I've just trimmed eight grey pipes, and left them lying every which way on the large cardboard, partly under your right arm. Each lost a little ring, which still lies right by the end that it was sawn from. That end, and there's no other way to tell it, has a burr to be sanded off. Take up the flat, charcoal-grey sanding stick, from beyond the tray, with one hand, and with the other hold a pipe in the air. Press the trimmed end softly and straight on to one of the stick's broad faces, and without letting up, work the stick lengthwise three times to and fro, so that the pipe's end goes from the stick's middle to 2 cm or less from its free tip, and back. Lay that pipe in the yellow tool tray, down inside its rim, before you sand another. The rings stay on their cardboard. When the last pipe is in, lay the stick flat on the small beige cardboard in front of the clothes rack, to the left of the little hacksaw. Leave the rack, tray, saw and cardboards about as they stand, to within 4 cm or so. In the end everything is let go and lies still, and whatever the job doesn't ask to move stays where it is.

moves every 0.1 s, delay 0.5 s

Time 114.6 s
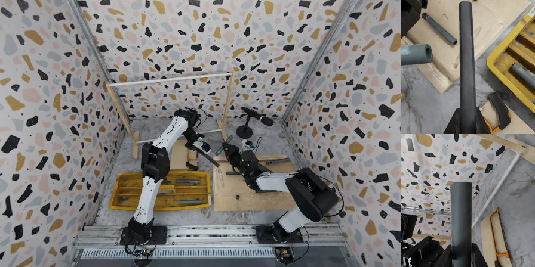C550 R534681379450517585537593503018 L503688371548584476435517426014

R497508495491482493490 L465496522502489499490
R497506495493486494490 L472496518502491499490
R496506492492483493490 L470495518502491499490
R496508490491481491490 L469495517502491499490
R498507492491482492490 L473495515502492499490
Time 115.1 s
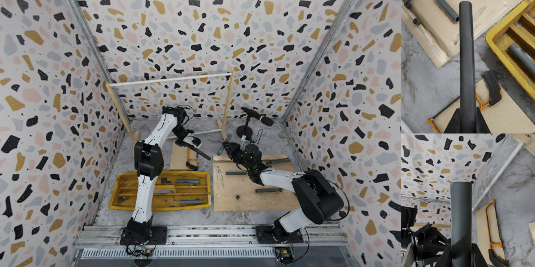C550 R534681380441524577541591503018 L491688378550584482444516419014

R496509489491480491490 L475495514502492499490
R493515484489477489490 L480495512502494499490
R489519479488474487490 L489495508502496499490
R487524476488473485490 L495495506502498499490
R484531468487473484490 L499495505
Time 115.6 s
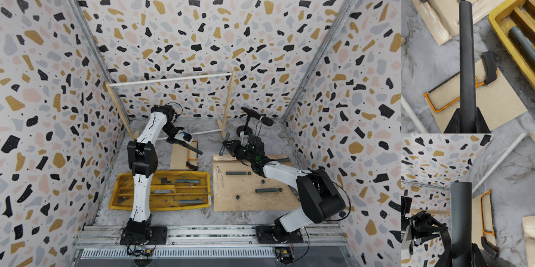C550 R535680381431535563548587505018 L478688384552584488455515412014

R482534463487473484490 L499495504
R480533459488473483490 L499495505
R477531457489473484490 L499495504
R478529457491473484490 L499496504
R480528458492474484490 L499497502
